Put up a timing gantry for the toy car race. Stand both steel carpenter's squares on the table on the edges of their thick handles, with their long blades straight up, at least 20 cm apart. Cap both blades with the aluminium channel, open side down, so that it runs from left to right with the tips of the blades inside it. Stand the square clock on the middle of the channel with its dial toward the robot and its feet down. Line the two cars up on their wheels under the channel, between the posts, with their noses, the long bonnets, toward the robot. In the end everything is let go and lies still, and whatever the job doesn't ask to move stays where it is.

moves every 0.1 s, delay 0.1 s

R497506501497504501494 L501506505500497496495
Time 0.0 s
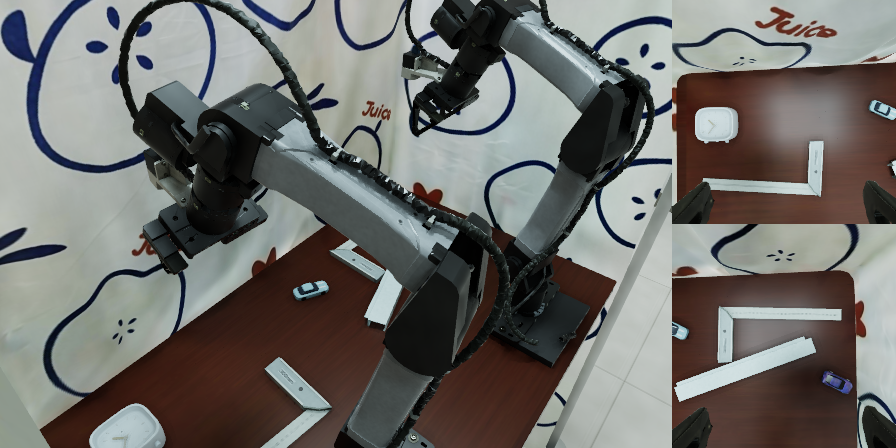C537 R546616475467590528566501575093 L456612375464587535568499573093

R494512502494508502494 L502511511501493493495
R491527503487516502487 L506523523500488486488
R487539503482522502489 L509533532500483481490
R484552501477528500480 L514544540498478477482
R483559498474533500486 L518549543496474475487
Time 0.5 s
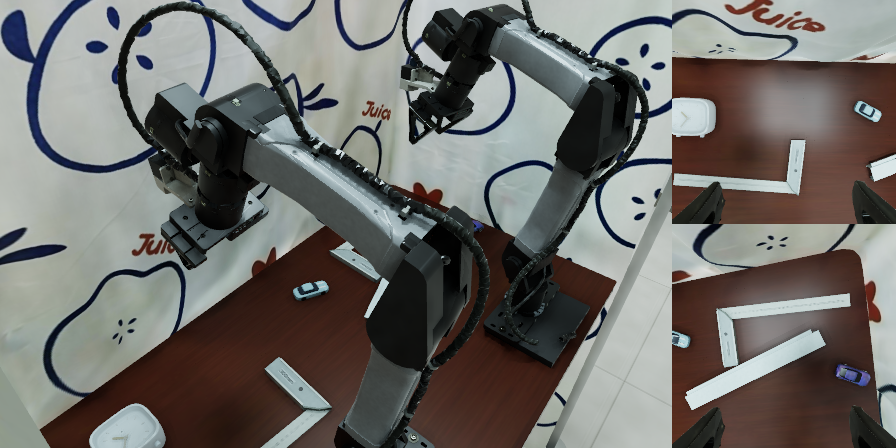C537 R544625476471593521577509563074 L458618383473591532561490578077

R483561495474537498487 L521550545493470477486
R484561493475539497493 L523550544492467480492
R482559491477541495500 L524552543490465483495
R482558489479542493500 L524552541489463485500
R478553490480544492500 L522552542489462488500
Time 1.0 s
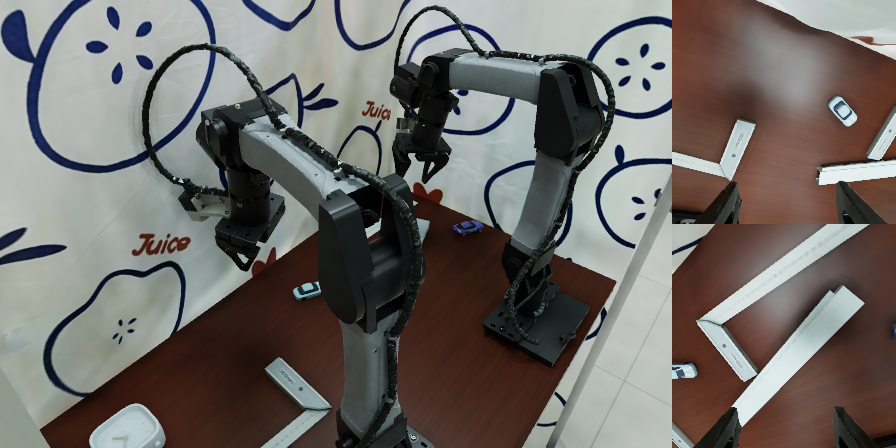C537 R539651474483599500597516520058 L469638403493598517532487594060

R475550490481545492500 L522552543490461491500
R467541495481547494500 L522549546492460494500
R462534498481548495500 L522546548494460497500
R455524505483546498500 L522544548496462499500
R448514512486543501500 L522543546498465500500
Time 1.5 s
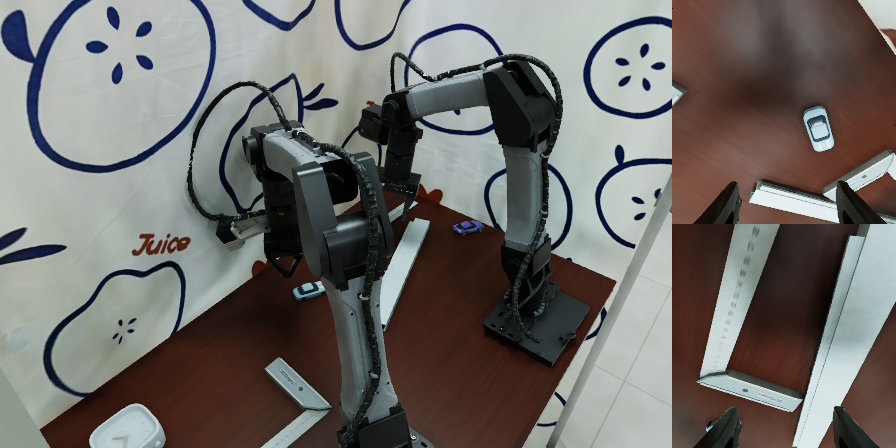C537 R528670473489598484594505466058 L480660423501600503491497600060

R454513513490535503500 L518541536498472500500
R463517512492527502500 L514538526498478501500
R481519503493518499500 L508530511497485501500
R492518497494510498500 L504524499496490501500
R497510494495505498500 L502515493495494501500
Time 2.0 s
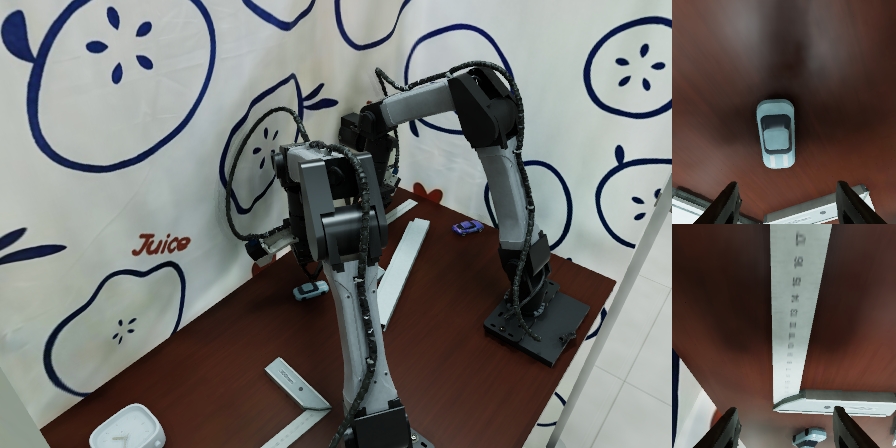C537 R513678479480596481575503434058 L487675436501600503464498593060

R500506493496503498500 L502512490494496500500
R502505492496502497500 L502509490494498500500
R503506492496501497500 L502509490494499500500
R504506491496500497500 L502509489494499500500
R504506491496500497500 L502508489494499500500
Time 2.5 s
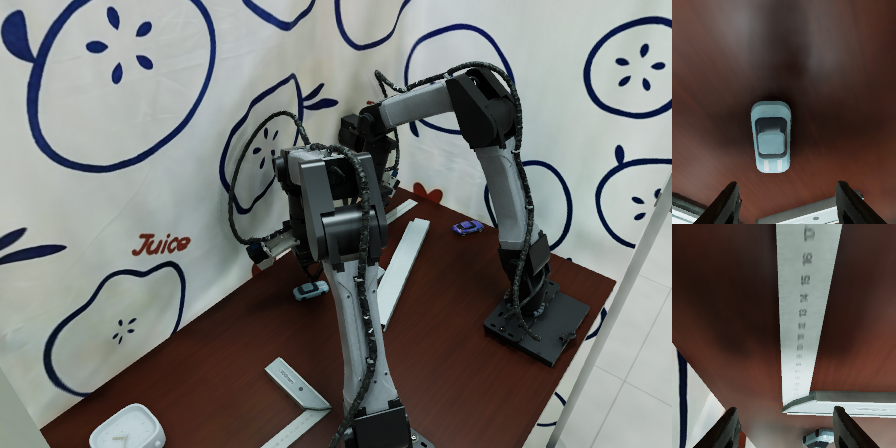C537 R512678479478596482573504432058 L487676437501600504461496592060

R504506491496500496500 L502509488493499500500
R504505491496500496500 L502508488493500500500
R504505491496500496500 L502508488493500500500
R505505492496500496500 L502508488493500500500
R505505492496500496500 L502508488493500500500
R505505492496500496500 L503508488493500500500
R505505492496500496500 L503507488494500500500
R505505492496500496500 L503505490495500499500
R504504492496500497500 L503504491496500499500
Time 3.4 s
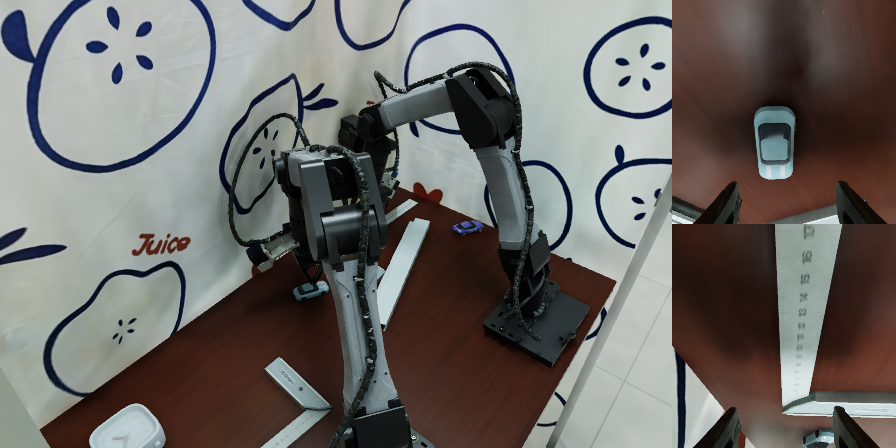C537 R512679479479596481573503432058 L486678436500600502461498592060

R503502494497500498500 L503503493496500499500
R502500496 L503503493496500499500
R501500498 L503503493496500499500
R501500498 L503502493496500500500
R501500498 L503502494497500500500
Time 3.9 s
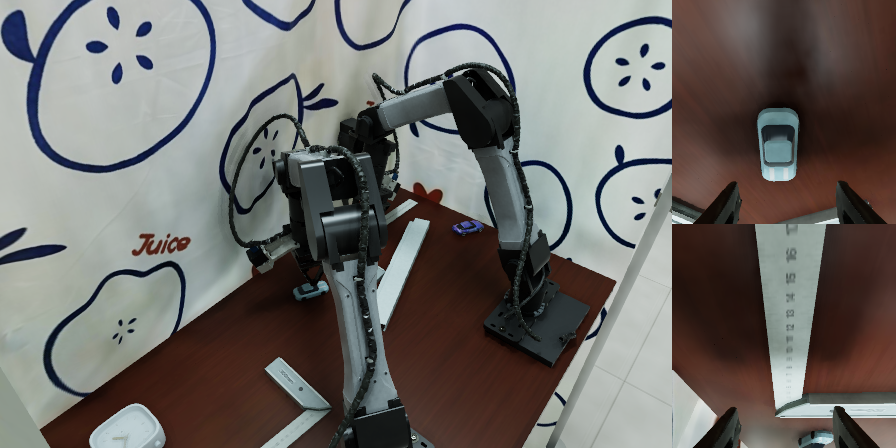C537 R513680478480596479573500432058 L487678435501600501461499592060

R501500498 L502501495
R501500498 L502501496
R501500498 L501501495
L501501495
L502501495
L502501496
L502501496
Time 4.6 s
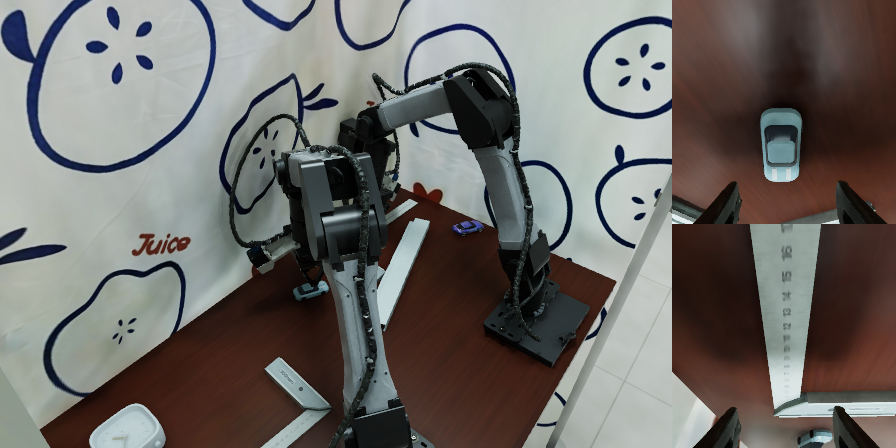C537 R513680477480596478573499431058 L487678435500600501461500592060

L501501495
R499502499 L502503496
R497504497 L502505496497501499500
R496506496 L502507496497501499500
R497508497 L502509496497501499500
R498510499 L502510497
R499510502 L502509497
R498510503 L502511498
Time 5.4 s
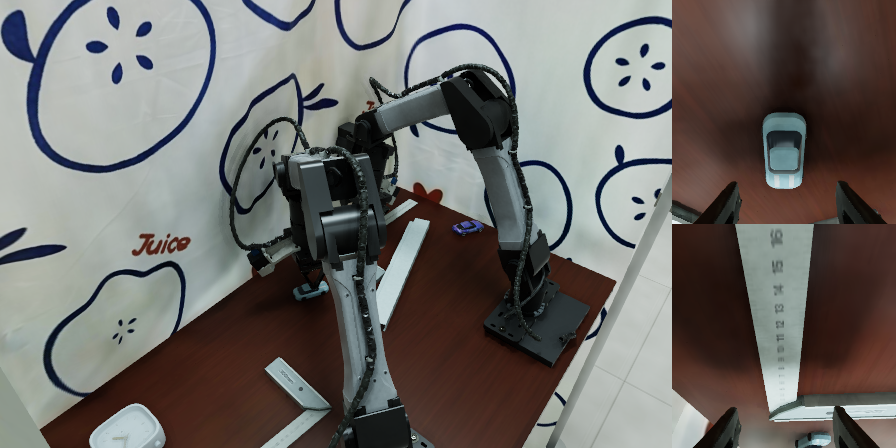C537 R513681475482596477573498432058 L487680434501600499461502592060

R498510503 L502512499
R498510503 L501511500
R498510503 L501511500
R498511503 L501511500
R498510503 L501511500
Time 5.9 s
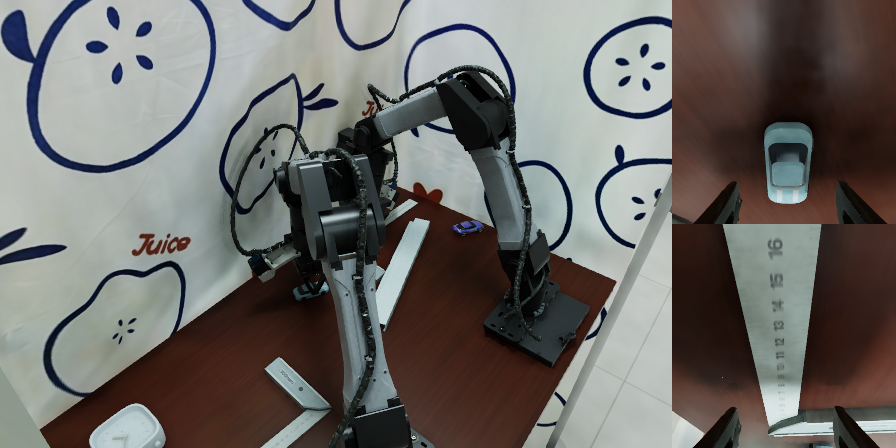C537 R512685475482596477573498432058 L487683434501600498461502592060

R498509502 L501512500
R498509503 L501512500
R498508503 L501511500
R498509502 L501511500
R499510502 L501511501
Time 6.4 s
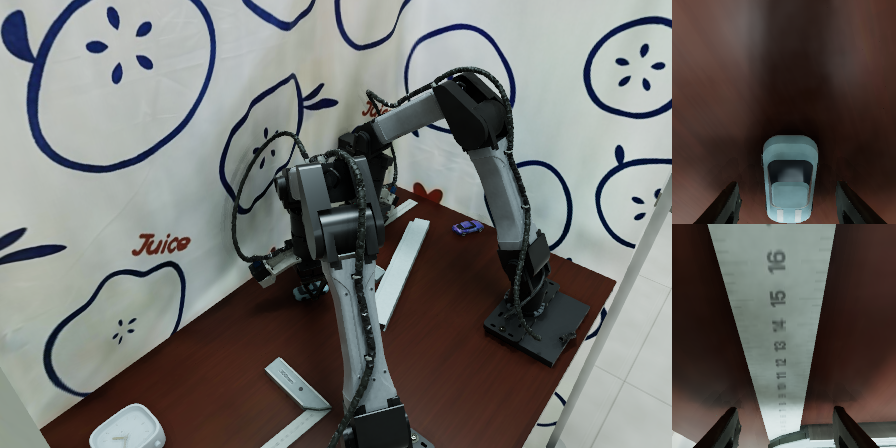C537 R512688475481596477573498432058 L487687434501600498461503592060

R499508502 L501509500
R499509502 L501509500
R499512502 L501510500
R500500500500500500500 L500500500
R500500500 L500500500
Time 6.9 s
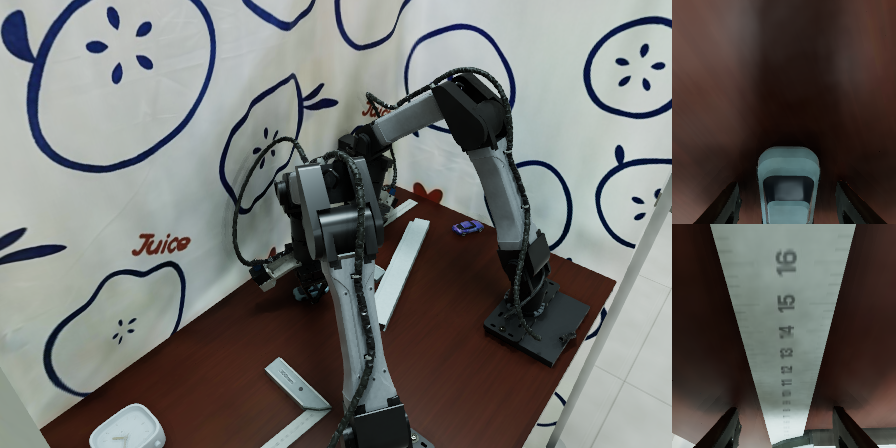C537 R512688476480595477573499432058 L487689434501600498461502592060

L500499500
hold
R501502500 L500499500500500500460
R501504500 L500499500500500500460
R501504500500500500460 L500499500500500500460
R501504500500500500460 L500499500500500500470
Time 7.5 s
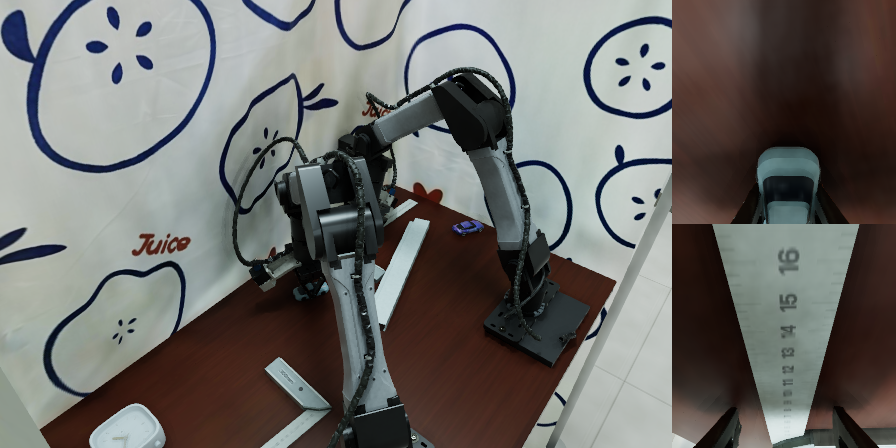C537 R511688476480595477573499432048 L487689434501600498461502592030

R502504500500500499461 L500499500500500500470
R502504500500500499474 L500499500500500500470
R502504500500500499474
R501503500500500499473
R502504500
R502504500
R505494498499500498490 L502492495498500499490
R507485495498500497490 L503485489495500498490
R504467497503495501490 L504472493497507498490
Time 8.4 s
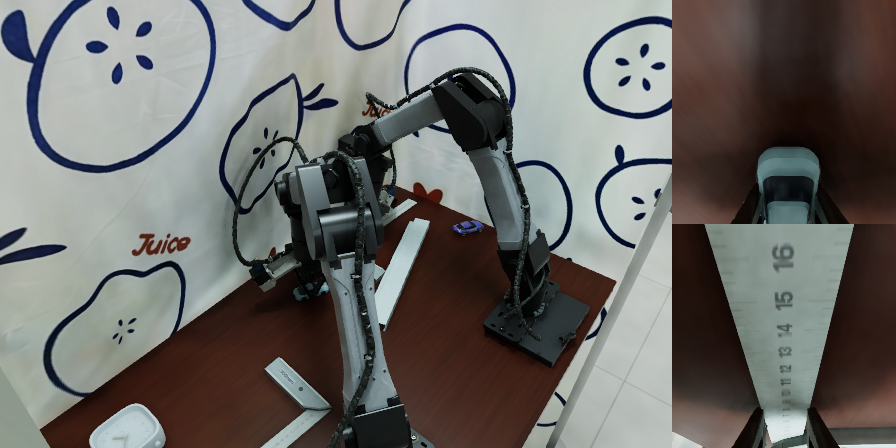C537 R512688475480595477573498432027 L487689433501600497461503592030

R499450503508490507490 L503460499500514498490
R496435504516482515490 L504466502502526497490
R496425503522476521490 L507476501502536496490
R500428500526472523490 L508485497502543496490
R504440496526470522490 L507489496502547496490
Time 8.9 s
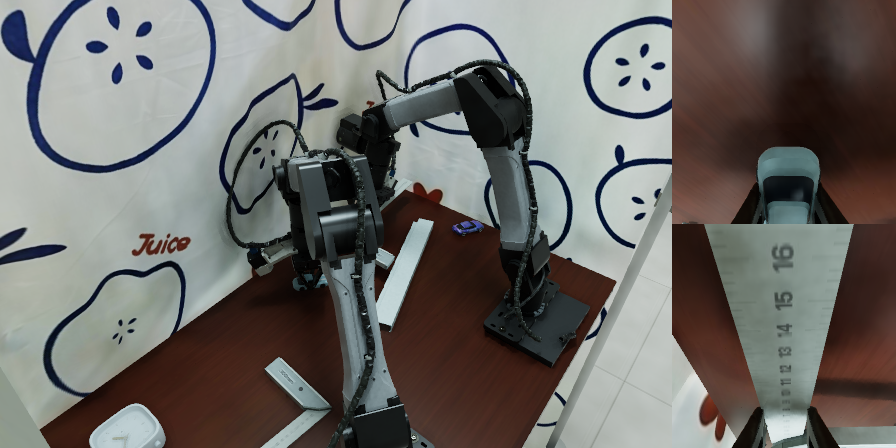C537 R513673474474595484582513444027 L487682433503600494483506598030

R504453497528470520490 L504488498504549497490
R502458500530470520490 L503487497505550498490
R500459503532470521490 L502485499506549500490
R497457507534470523490 L500482504508548502490
R494459510536471524490 L500491507509540503490
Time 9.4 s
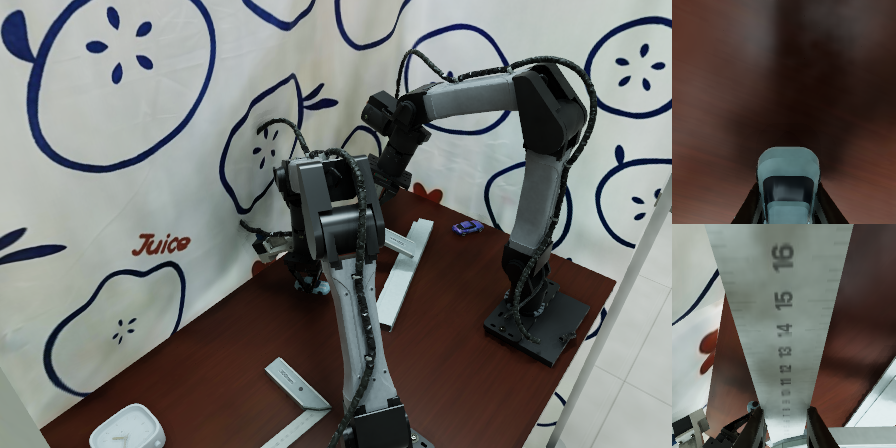C537 R518660469459591498590540481027 L488682431503600493538506592030

R492460512537472524490 L500502507509532503490
R491461514538472524490 L501511504506521502490
R489460516540473525490 L500513504505513502490
R487461517541472525490 L499509506505507502490
R486461516542472525490 L500509504504505501490
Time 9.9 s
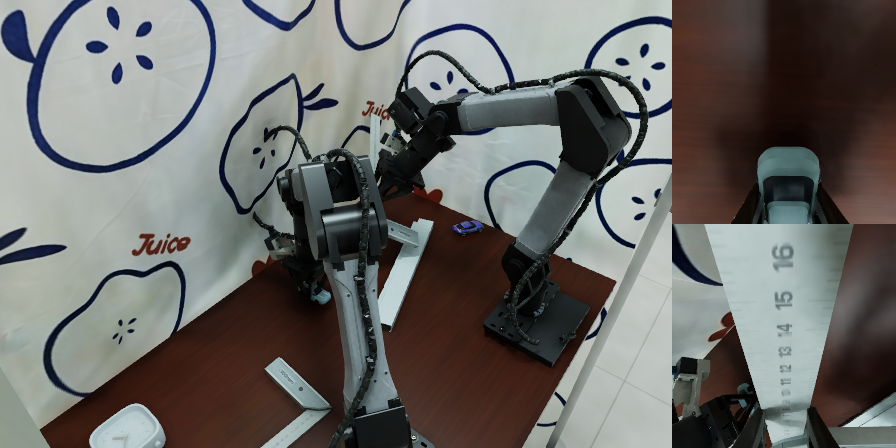C537 R520655469441580510580555525027 L489686430502600495563503577030

R484462515542471524490 L500504504503503501490
R484463512543471524490 L500502504503503501490
R483465509543470524490 L500500505503502501490
R484465507544470525490 L500500504502502501490
R484466504545469525490 L500499503
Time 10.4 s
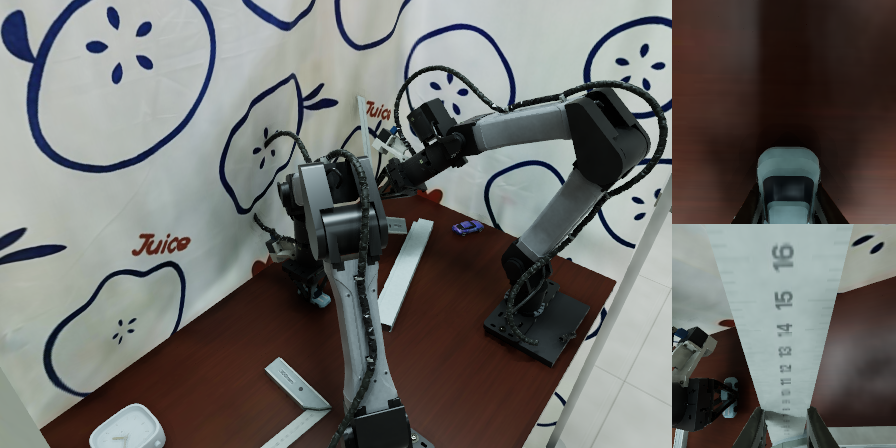C537 R520656470425565513556551565027 L489688430501600496565502576030

R485466502546469526490 L500499503
R487466499547469526490 L500499503
R489468497548469526490 L500499503
R492479497546473524490 L500499503
R494488497543476522490 L500499503
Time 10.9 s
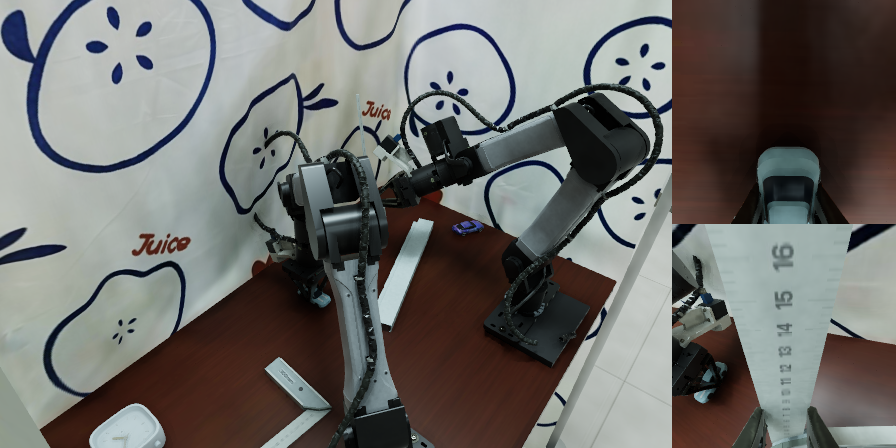C537 R519658468412547505521529593027 L489688430501600496565502576030

R496497498533483518490 L500499502
R496500501526488515490
R495495503520492512490
R496491504516494511490
R497487504513496509490
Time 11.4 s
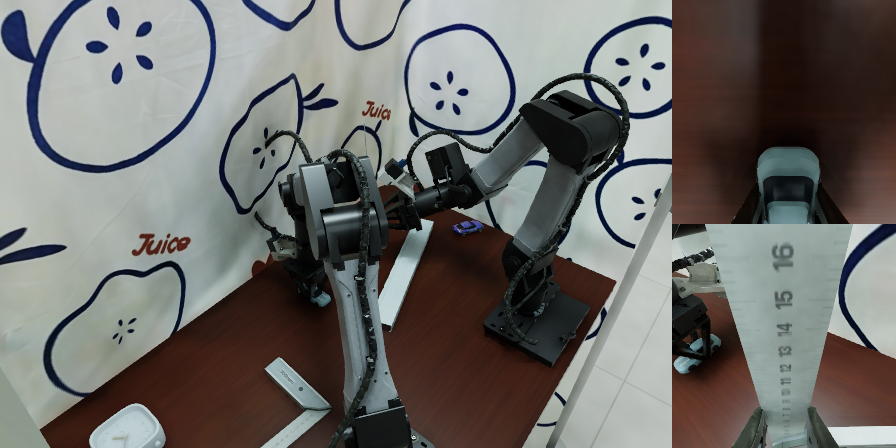C537 R519668465408539499504512599027 L489688431501600497566502575030

R497485504511497508490
R497484504510498507490
R497483504509498507490
R497483504509498507490 L500498501
R497483504509498507490 L500498501
R497483504509498507490 L500498501
R497483504509498507490
R497483504509498507490 L499498501
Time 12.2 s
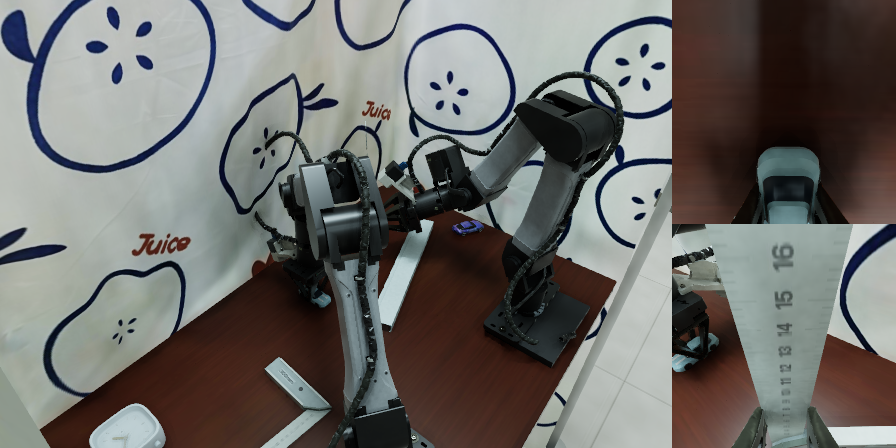C537 R519668465407538499503510599027 L489689430501600497566502575030

R497484504508498507490
R498487503507499505490 L500498501
R498489503506499504490 L499498501
R499491502505499503490 L499498501
R499490503505499503490
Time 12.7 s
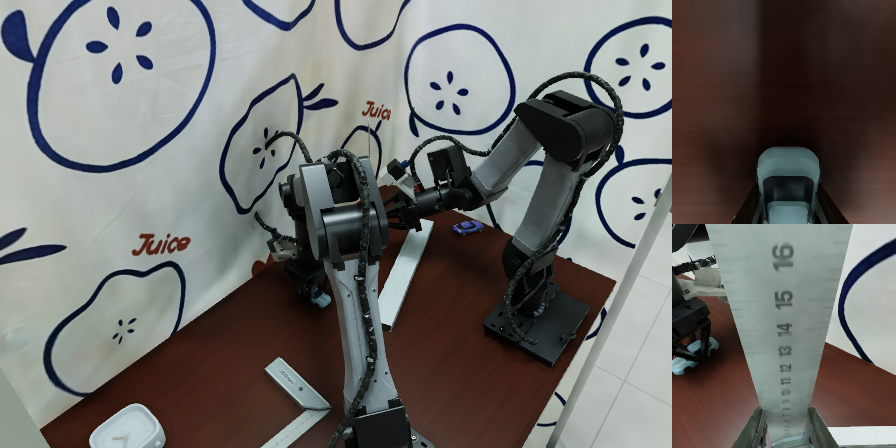C537 R519667466406535499501506600027 L489689430501600497566502575030

R498491503504499503490 L500498501
R498491503504500503490 L499498501
R498491503504500503490
R498491503504500503490
R498491503504500503490
R498491503504500503490
R498491503504500503490
R498492502503500503490
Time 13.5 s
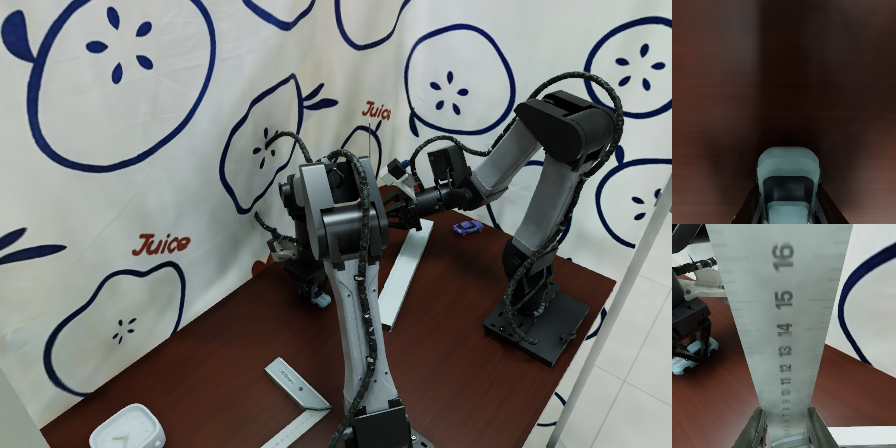C537 R519666466406534499501505600027 L489689430501600497566502575030

R499493502503500502490
R500495501
R500496500
R500497500
R500498500
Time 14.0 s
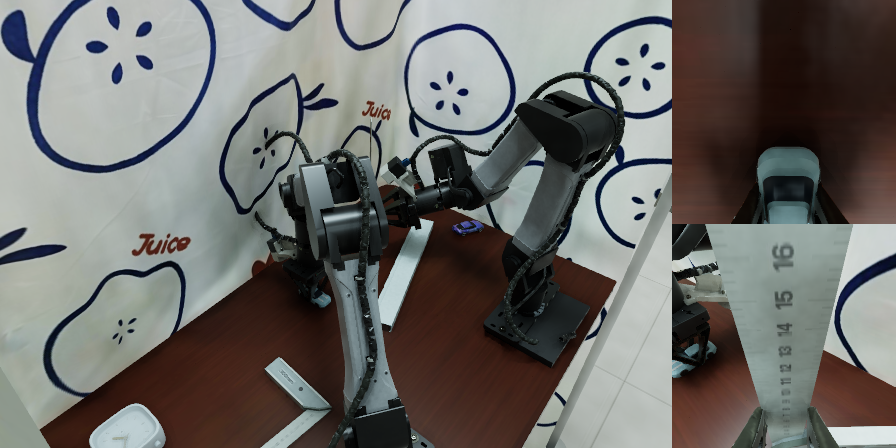C537 R518665466406533500501503600027 L489689430501600497566502575030

R500498500
R500498500
R500500500
R500502500499500499490
R500504500
R500507500
R500509500
R500511500
R500512500
R500512500
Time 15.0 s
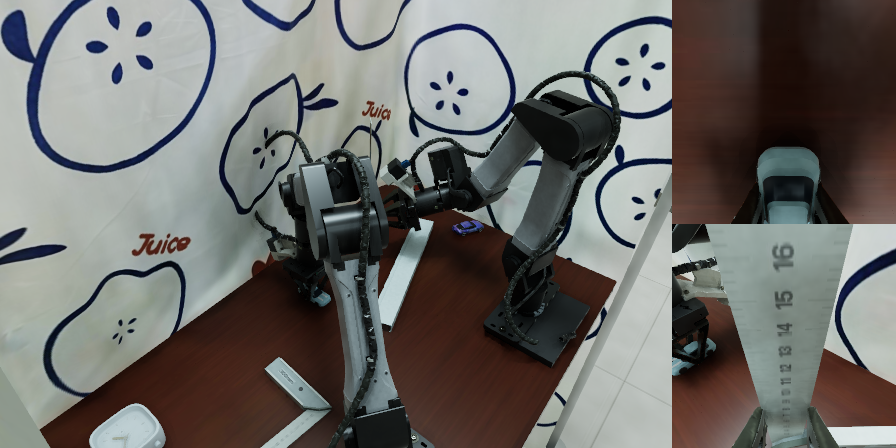C537 R518666467406533500501503600027 L489688431500600498566501575030

R500510500
R500509500
R500508500
R500508500
R500509500
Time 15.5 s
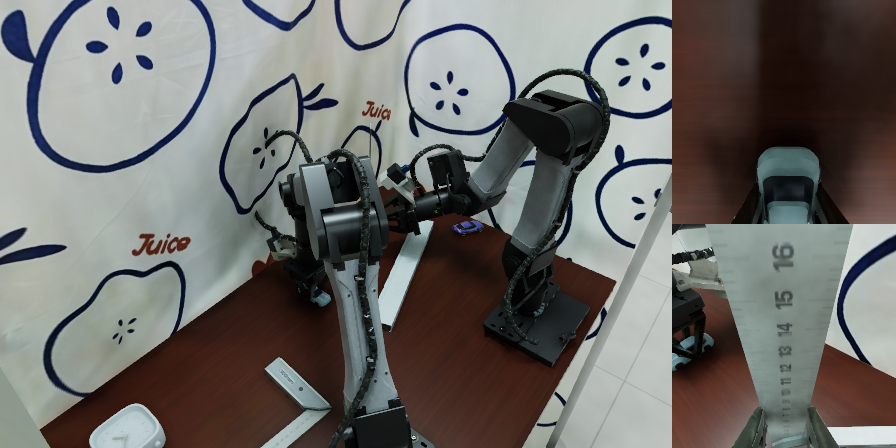C537 R519669466406533500501503600027 L489688431500600498566501575030

R500509500
R500509500
R500509500
R500509500
R500510499
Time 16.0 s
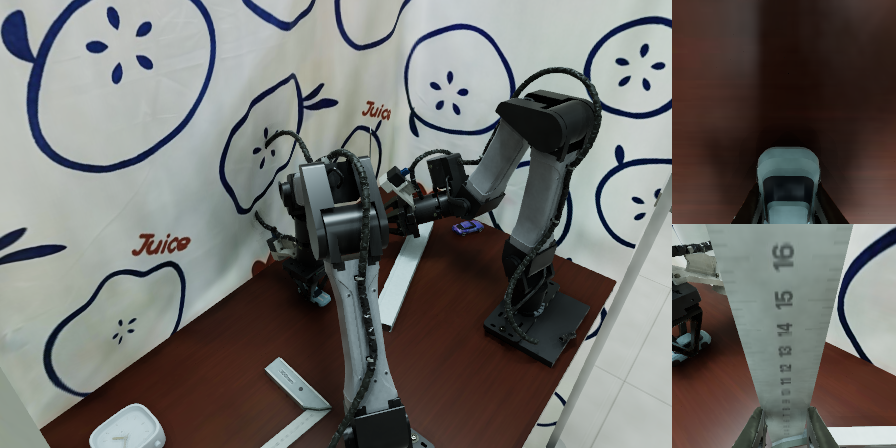C537 R518670467405533500501502600027 L489688431500600498566501575030

R501512498
R501513498
R502514498
R502515497497500498490
R500500500500500500490
